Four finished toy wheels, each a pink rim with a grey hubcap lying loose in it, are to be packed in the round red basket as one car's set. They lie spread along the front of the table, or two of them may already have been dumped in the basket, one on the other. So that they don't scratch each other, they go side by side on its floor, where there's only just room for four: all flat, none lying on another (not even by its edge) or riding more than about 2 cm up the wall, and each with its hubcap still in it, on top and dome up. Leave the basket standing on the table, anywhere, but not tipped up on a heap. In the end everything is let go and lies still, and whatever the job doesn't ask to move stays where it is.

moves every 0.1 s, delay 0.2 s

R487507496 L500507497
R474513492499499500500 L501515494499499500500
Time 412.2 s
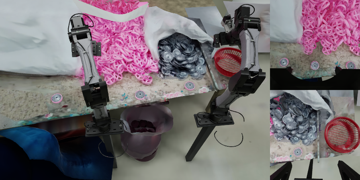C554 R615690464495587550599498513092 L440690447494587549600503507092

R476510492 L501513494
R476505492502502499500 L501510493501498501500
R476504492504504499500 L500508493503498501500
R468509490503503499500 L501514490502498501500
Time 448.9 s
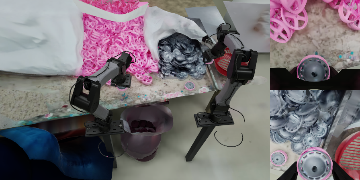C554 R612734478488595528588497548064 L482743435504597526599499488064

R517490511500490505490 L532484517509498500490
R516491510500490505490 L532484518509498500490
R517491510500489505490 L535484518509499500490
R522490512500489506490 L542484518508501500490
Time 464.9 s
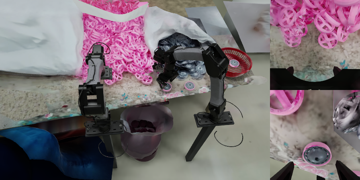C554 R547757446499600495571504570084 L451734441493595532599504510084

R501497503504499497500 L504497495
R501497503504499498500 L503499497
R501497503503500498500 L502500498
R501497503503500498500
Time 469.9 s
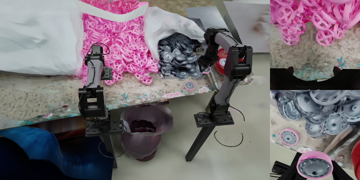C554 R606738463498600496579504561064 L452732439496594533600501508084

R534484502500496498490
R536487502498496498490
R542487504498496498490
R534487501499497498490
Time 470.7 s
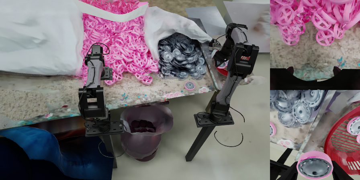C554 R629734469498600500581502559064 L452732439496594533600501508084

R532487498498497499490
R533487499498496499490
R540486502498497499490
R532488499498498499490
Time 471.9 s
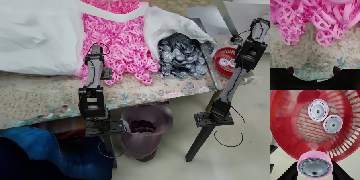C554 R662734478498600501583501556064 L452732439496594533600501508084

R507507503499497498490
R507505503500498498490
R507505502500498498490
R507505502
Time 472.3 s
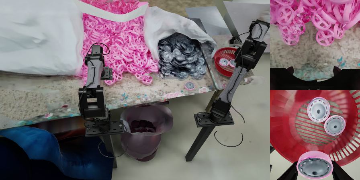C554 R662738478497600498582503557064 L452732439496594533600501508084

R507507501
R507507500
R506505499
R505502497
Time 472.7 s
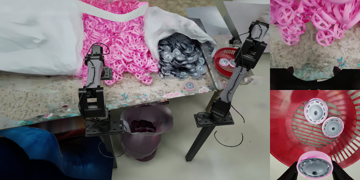C554 R663740480497600499582502557064 L452732439496594533600501508084

R504501496
R503500496
R503500495
R503500495
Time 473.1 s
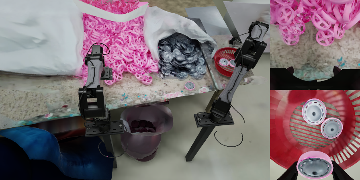C554 R664741481498600500582502557064 L452732439496594533600501508084

R503500495
R503500495
R503500495
R503500496
R502499497
R501499498
R500499498
R500499498
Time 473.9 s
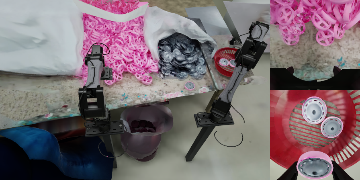C554 R664741480498600499582502558064 L452732439496594533600501508084

R500499498
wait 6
R502513497
R504525496
R505525497
R507521504503500498490
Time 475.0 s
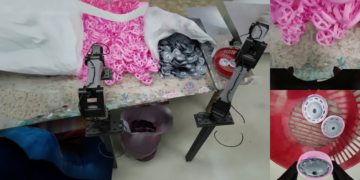C554 R664743479497600497581504558064 L452732439496594533600501508084

R507518509505499497490
R505519509504499497490
R505516508504500497490
R505513509504500497490
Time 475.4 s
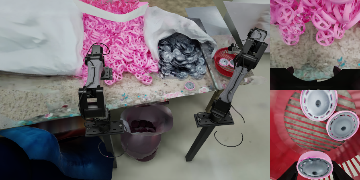C554 R665751476496600495581506558064 L452732439496594533600501508084

R505512508504500498490
R504511507503500498490
R504511507
R503511506
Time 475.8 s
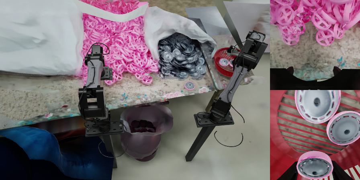C554 R665755477497600497581504558064 L452732439496594533600501508084

R503511505
R503509505
R503506505
R503504505
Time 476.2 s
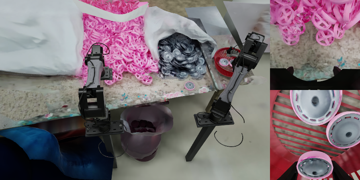C554 R665758477498600497581503558064 L452732439496594533600501508084

R502503504
R502503504
R501503503
R501503502
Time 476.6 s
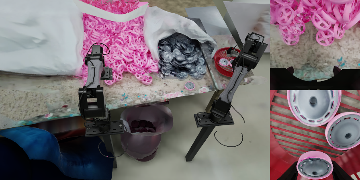C554 R666758478498600498581503558064 L452732439496594533600501508084

R501503502
R501502502
R501502502
R501502502
R501502502
R501502502
R501502502
hold
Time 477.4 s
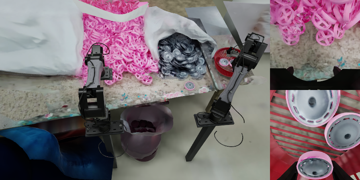C554 R666758478499600498581502558064 L452732439496594533600501508084

hold
hold
hold
hold
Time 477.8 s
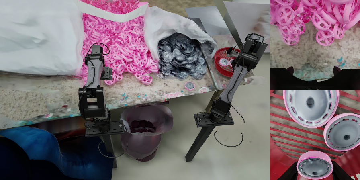C554 R666759478499600498581502558064 L452732439496594533600501508084

R498505502
R496510504
R494512506
R493511508
R494507507
R494506506
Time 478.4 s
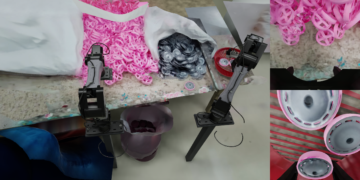C554 R666761479499600498581502558064 L452732439496594533600501508084

R495503504500501500517
R495502503500501500517
R495502503500501500512
R495501503
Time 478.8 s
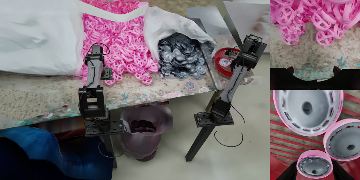C554 R666763480499600499581502559073 L452732439496594533600501508084

R495501502
R494501502
R495501502
R495501502
R493486500
R492471497
R492449498
R492427500
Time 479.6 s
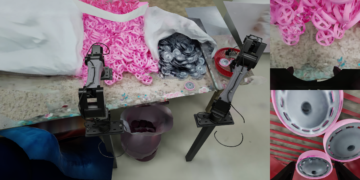C554 R666763479499600498581502559079 L452732439496594533600501508084

R483415497502505499500
R468416487501508500500
R466438481499508501500
R461456479499510501500
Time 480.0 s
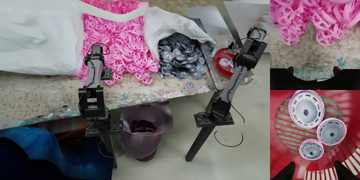C554 R666749481499600500582501558079 L452732438496594533600501508084

R458471478500513501500
R452479474500515501500
R463481482501512500500
R466482486503513498500
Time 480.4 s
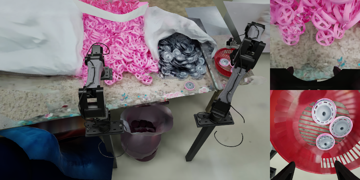C554 R656740476498600497586504551079 L452732438496594533600501508084

R466486486504514498500
R458490481504516498500
R469486489505513498500
R470486492506514497500
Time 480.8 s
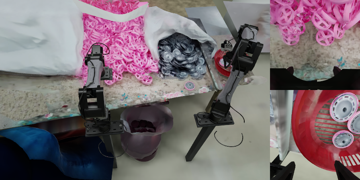C554 R644740469497600493590506543079 L452732438496594533600501508084

R468488491506515497500
R459492484505516498500
R469489490506513498500
R471488491507514498500
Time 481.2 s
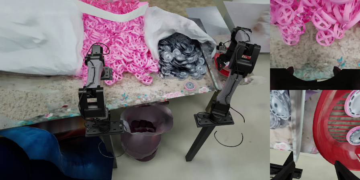C554 R634740464498600493594505534079 L452732438496594533600501508084

R468490490507516498500
R459493484505517499500
R468491489505514499500
R470491490506515499505
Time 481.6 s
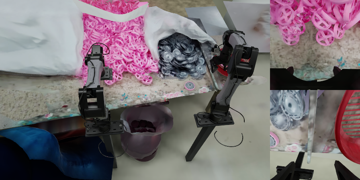C554 R624741459499600493597503524079 L452732438496594533600501508084

R468493488506516499505
R459494483506517499500
R469492489506514500500
R471492490506516500500
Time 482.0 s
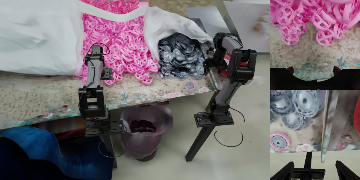C554 R613742455500600493599501515084 L452732438496594533600501508084

R468493488505517500500
R460495483505518500500
R469493487505515501500
R472500491506516501500
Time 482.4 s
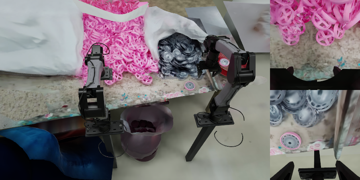C554 R603742450501600494600499505084 L452732438496594533600501508084

R470507493505517501500
R464511493505515501500
R472506497505513502500
R482509505505512502500
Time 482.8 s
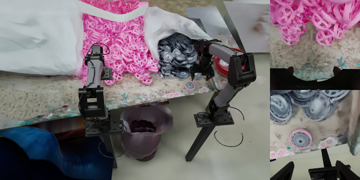C554 R594745446502600494600498495084 L452732438496594533600501508084

R489513508504509502500
R490516508503506502500
R490514507503504502500
R490510508503503502500
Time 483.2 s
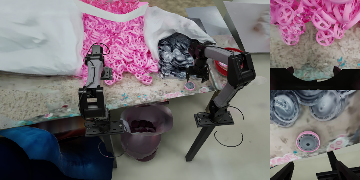C554 R589749446502600496599498487084 L452732438496594533600501508084

R491508507503503502500
R491507505503502502500
R492507504502502501500
R492506503502502501500
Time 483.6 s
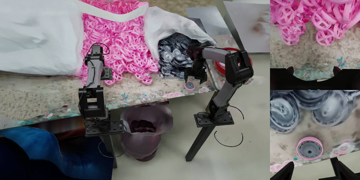C554 R588754448502600497599498486084 L452732438496594533600501508084

R492506504502502501500
R493503502502502501500
R494501502502502501500
R495499500
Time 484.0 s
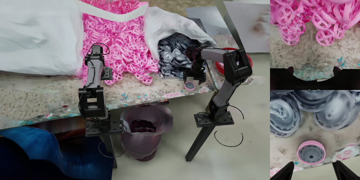C554 R587756449501600497599498486084 L452732438496594533600501508084

R496498500
R496498499
R496498499
R496498499
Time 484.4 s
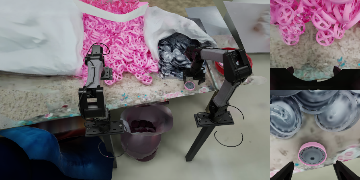C554 R587757449501600498599499485084 L452732438496594533600501508084

R496498499
R496498499
R497498499
R498498500
R499498500
R499498500
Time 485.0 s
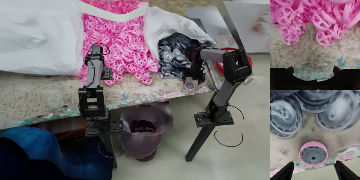C554 R586757449501600498599499484084 L452732438496594533600501508084

R499498500
R499498500
R499498500
R499498501
R499498501
R499498501
R499497501
R498506501
R498515501
R497519501
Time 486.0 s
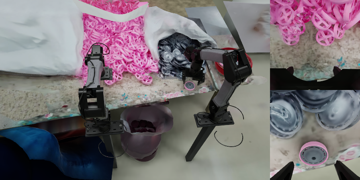C554 R586757449501600498599499484084 L452732438496594533600501508084

R497519503
R497515505
R498512504
R499510503
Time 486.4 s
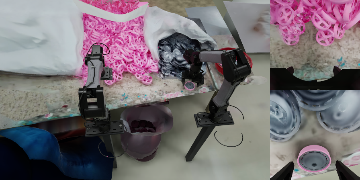C554 R586761449501600499599499484084 L452732438496594533600501508084

R499509501
R499507501
R500505500
R500504500498500500470
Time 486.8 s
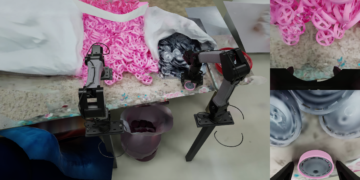C554 R585763449500600500599500484084 L452732438496594533600501508084

R500504499498500500471
R500504499498500500485
R500504499498500500491
R500504499498500500491
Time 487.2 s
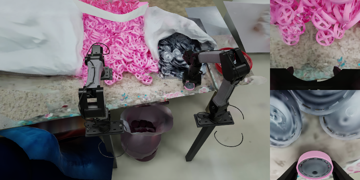C554 R585764450500600500599500484064 L452732438496594533600501508084

R500504499498500500491
R500504499
R500504499
R500488499
R501473499
R505452501499501500490
R509434503500503500490
R525430507500508500490
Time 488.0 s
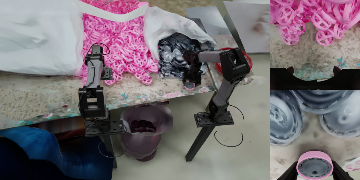C554 R585762450500600499599499484064 L452732438496594533600501508084

R542433508499512500490
R551453505497514499490
R550468502496512499490
R544476502496509499490
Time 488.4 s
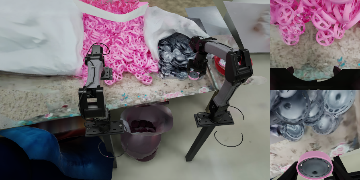C554 R591744457499600502596501472064 L452732438496594533600501508084

R530480501498505499490
R529482506499505500490
R533486507498506500490
R540485512498509500490
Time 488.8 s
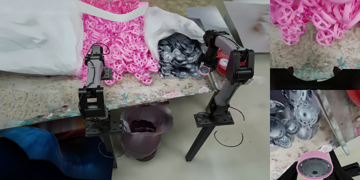C554 R605738460500600500591501459064 L452732438496594533600501508084

R531487508499506499490
R529486508499506499490
R532485508498507500490
R540483512499509500490
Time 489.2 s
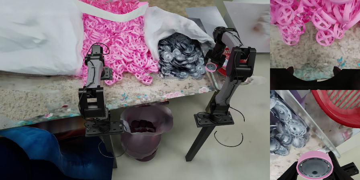C554 R615736464499600500586501448064 L452732438496594533600501508084

R532486507499507500490
R529487505498506500490
R530486506498507500490
R538484512498509500490
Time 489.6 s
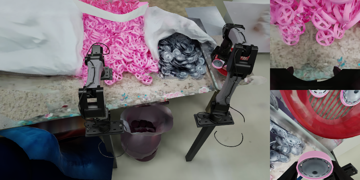C554 R626734469499600500579501438064 L452732438496594533600501508084

R531487506498508500490
R529491506498507500490
R529494506497508500490
R534495511498509500490
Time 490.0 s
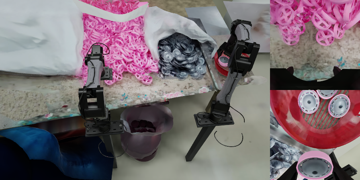C554 R636732474499600501572501431064 L452732438496594533600501508084

R529496506498508500490
R518502502498505500490
R509507501498503500490
R507509503
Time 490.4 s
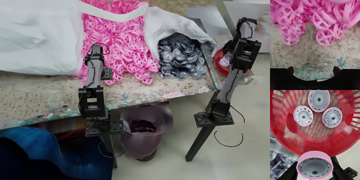C554 R645733479499600500566501425064 L452732438496594533600501508084

R508511505
R508510506
R507508506
R507508504
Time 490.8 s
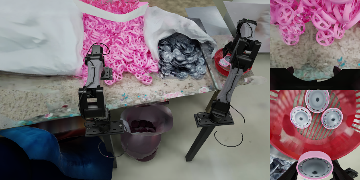C554 R646737480498600498566499425064 L452732438496594533600501508084

R507508503
R507509503
R507510502
R506507501
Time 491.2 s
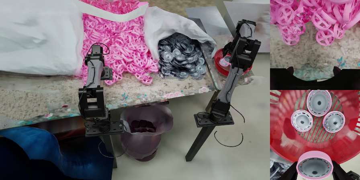C554 R647739481499600499566500425064 L452732438496594533600501508084

R506504499
R506502499
R506501498
R505501498
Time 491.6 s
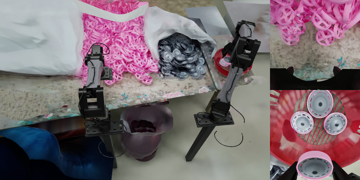C554 R647741482499600499566500425064 L452732438496594533600501508084

R505501498
R505501498
R505501498
R505501498
R505501498
R504501498
R502500499
hold
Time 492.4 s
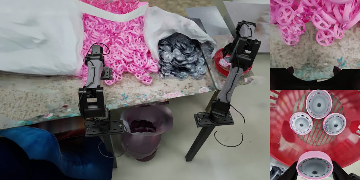C554 R648741482499600499565500424064 L452732438496594533600501508084

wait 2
R502514498
R503526496
R504526496
R505521501
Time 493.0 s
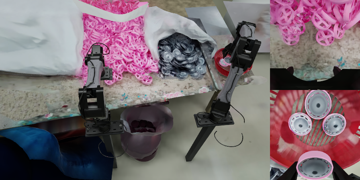C554 R648743481498600498565499424064 L452732438496594533600501508084

R506517506504500498490
R504518505503499498490
R503517503
R503514504
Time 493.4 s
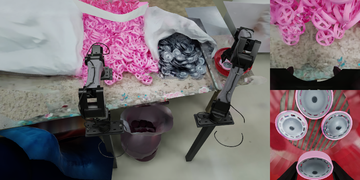C554 R649751480498600497564499423064 L452732438496594533600501508084

R503511503
R503510502
R503510501
R503510501
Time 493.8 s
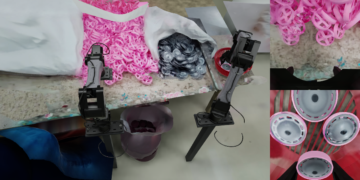C554 R649756480498600498564500423064 L452732438496594533600501508084

R502510501
R502507501
R502504500
hold
